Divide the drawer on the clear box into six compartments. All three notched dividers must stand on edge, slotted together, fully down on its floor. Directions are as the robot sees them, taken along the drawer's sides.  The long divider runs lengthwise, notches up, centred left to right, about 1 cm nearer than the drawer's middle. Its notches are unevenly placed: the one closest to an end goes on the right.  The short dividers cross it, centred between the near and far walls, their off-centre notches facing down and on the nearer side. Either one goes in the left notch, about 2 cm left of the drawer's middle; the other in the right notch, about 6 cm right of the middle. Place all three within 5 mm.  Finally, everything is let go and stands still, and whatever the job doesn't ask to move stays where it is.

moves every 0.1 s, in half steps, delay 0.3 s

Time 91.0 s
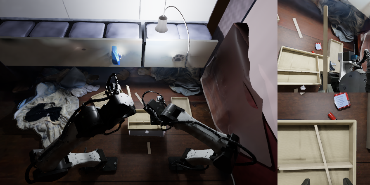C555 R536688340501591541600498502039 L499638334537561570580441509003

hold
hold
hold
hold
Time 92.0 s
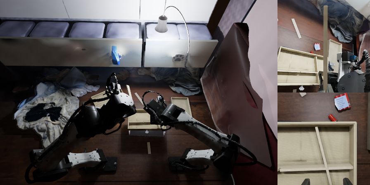C555 R535688341499591542600500503039 L500637334538560570580440508003

R496560550496500499500
R493556527493496499500
R494552511493496499500
R493542504492494500500
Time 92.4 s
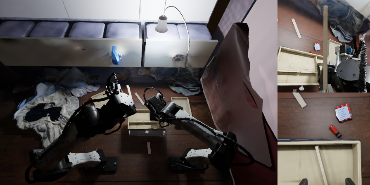C555 R536693349501590544600499500045 L500637334538560570580440508003

R494536500492496500500
R493524501493496501500
R493518501493496501500
R493516501493496501491
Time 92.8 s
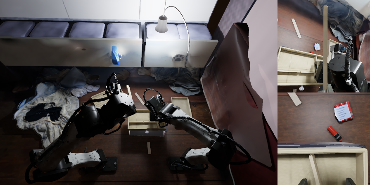C555 R536699350502590543600498500045 L500637334538560570580440508003

R493516501493496501491
R496516501493496499482
R496516501493496499482
R497514500494498500482
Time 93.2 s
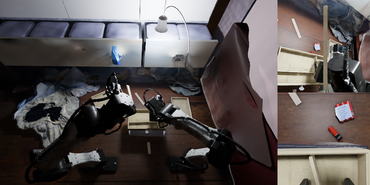C555 R536699350501590544600498501037 L500637334538560570580440508003

R496508499496498501485
R497502500499498501488
R500502500499500499491
hold
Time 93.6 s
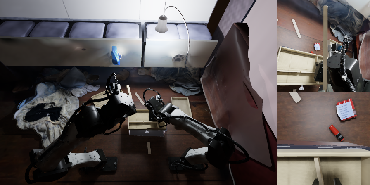C555 R535701350501591541600498502010 L500637334538560570580440508003

hold
hold
hold
R500500500500500500515
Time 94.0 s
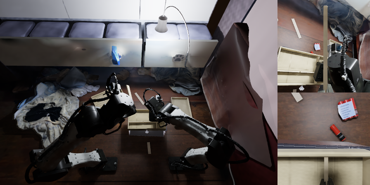C555 R535701350500591541600499502002 L500637334538560570580440508003

R500500500500500500515
R500500500500500500511
R500494500
R500494500
R500494500
R500494500
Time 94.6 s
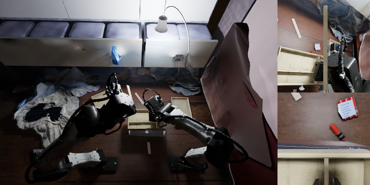C555 R535702350501591540600498502016 L500638334538560570580440508003

R500494500
R500494500
R500494500
R500494500
R500494500
R500496500
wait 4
R507498490494498494500
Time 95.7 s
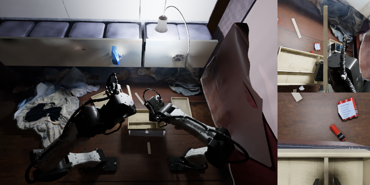C555 R535701350500591541600498502016 L500638334538560570580440508003

R513494481490494490500
R496476479487472490506
R476454479486450495506
R445448479486416497506
R425456474483390497500
R415478461484364496500
R409496453486348497500
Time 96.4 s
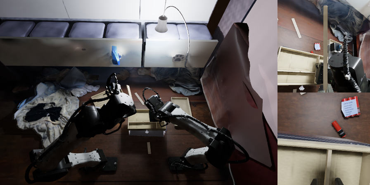C555 R533696349495593537598497520022 L500638334538560570580440508003

R406506450493344501500
R402502452497344509500
R405496463506364517500
R409492473510384521500
